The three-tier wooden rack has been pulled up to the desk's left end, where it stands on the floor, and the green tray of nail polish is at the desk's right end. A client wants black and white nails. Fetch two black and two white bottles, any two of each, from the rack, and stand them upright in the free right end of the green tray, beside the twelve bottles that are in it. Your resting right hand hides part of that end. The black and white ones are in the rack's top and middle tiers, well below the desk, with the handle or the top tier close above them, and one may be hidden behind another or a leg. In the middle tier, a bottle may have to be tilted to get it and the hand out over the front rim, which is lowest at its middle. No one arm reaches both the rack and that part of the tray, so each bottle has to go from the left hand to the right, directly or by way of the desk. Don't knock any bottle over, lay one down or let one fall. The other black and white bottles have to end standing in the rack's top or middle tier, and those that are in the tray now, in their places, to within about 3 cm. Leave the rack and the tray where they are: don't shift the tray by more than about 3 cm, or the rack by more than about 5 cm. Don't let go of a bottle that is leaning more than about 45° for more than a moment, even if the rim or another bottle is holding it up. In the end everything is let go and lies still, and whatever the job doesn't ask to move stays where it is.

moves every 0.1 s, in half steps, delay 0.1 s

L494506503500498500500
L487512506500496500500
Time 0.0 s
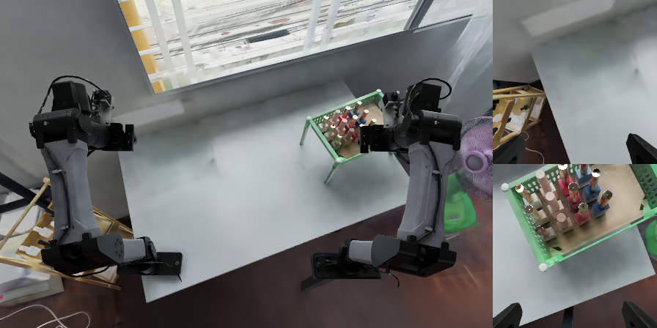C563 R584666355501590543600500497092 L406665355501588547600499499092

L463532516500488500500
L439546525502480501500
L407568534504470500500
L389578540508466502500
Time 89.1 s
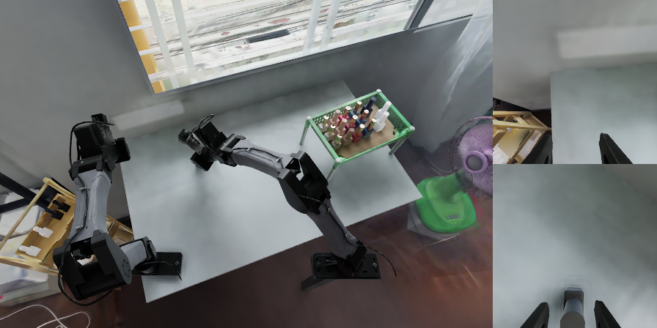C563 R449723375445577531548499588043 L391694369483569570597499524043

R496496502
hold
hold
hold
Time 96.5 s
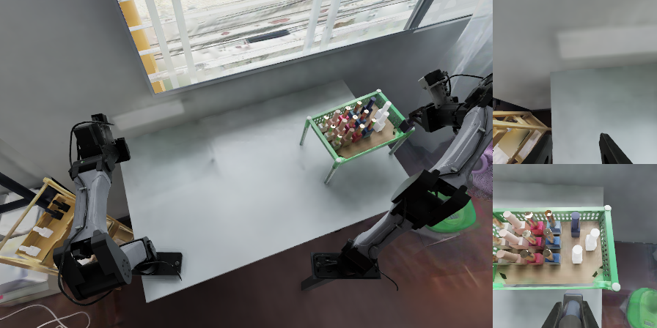C563 R617667378475576559592500539017 L391694369483569570597499524044

R507564564503490502490
R497566565504492500490
R491564555504492498490
R493562544
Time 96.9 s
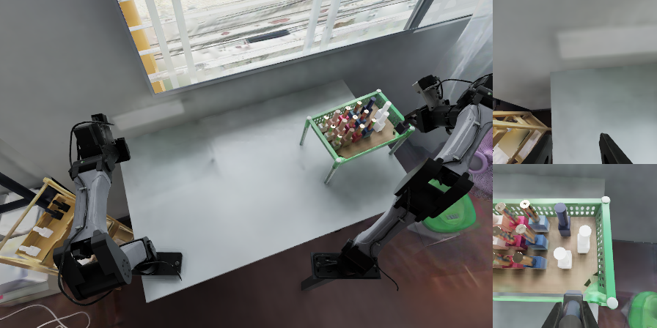C563 R620679386472577557591502542017 L391694369483569570597499524044

R495550532
R498542524
R496530519506498501490
R494522515506498501490
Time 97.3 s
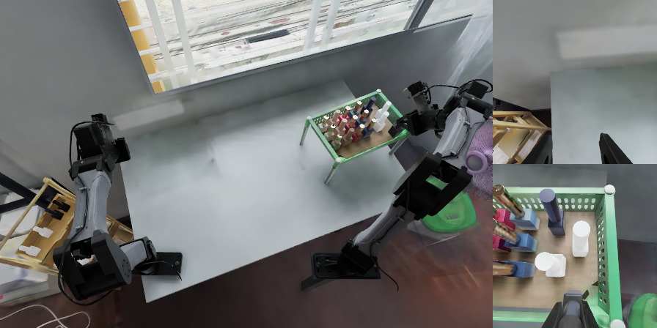C563 R620688390473578556590501543017 L391694369483569570597499524044

R490512513505498503490
R488506509505498503490
R485504505
R483504502
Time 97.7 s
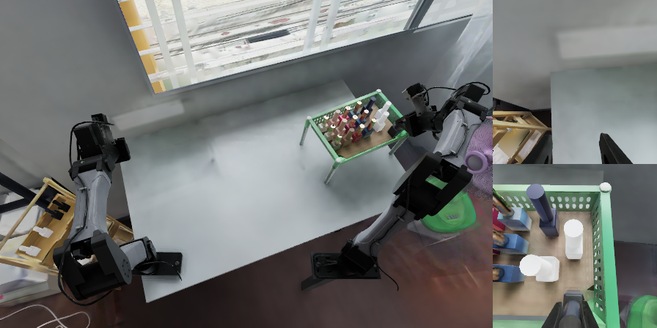C563 R621691392474577558591499542017 L391694369483569570597499524044

R483504497
R481504496498496503490
R481504496498496503490
R481504496498496503490
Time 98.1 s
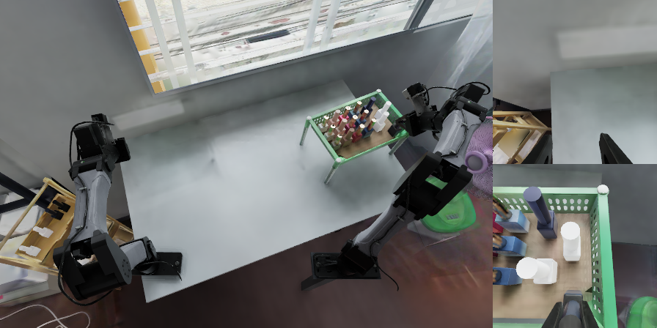C563 R621691392474576559591499541017 L391694369483569570597499524044

R482504494498496503490
R482504494498496503490
R485504494497496505490
R485504494497496505490
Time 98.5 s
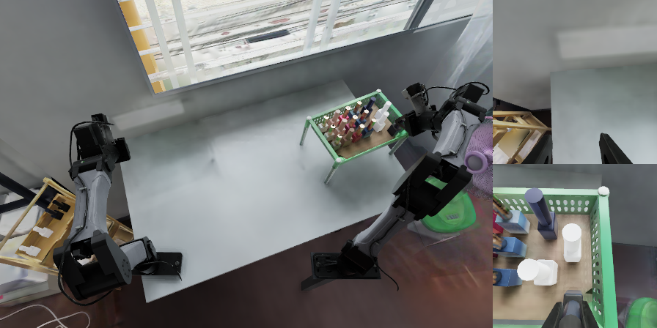C563 R621691392474576560591498542017 L391694369483569570597499524044

R485504494497496505490
R485504494497496505527
R485504494497496505527
R489500496498498503518
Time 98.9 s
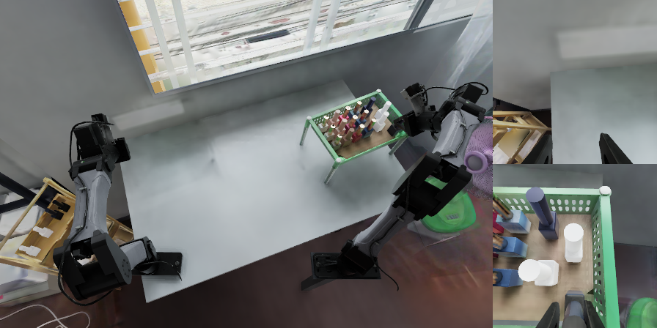C563 R620692392473577558591499542033 L391694369483569570597499524044

R499492497
R504490500
R504490500
R515480502506502497500
R521472503507502495500
R524450495507502495500
R526430487507502495500
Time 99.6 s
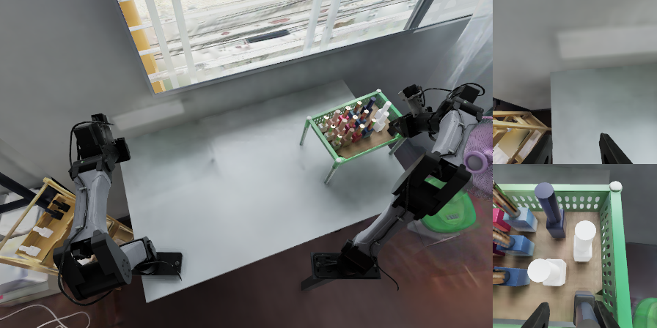C563 R619692391472577557590501543042 L391694369483569570597499524044

R526406476510502499500
R522398466508500502500
R518400460510500506500
R514410460509498508500
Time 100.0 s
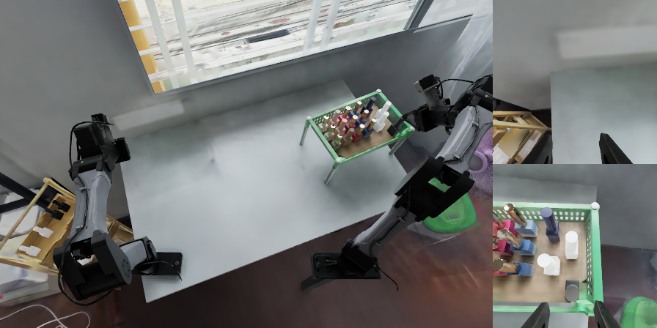C563 R623679389475574562591496542042 L391694369483569570597499524044

R508440463506498513500
R504456470505498512500
R499476481503498511500
R500484488502498508500
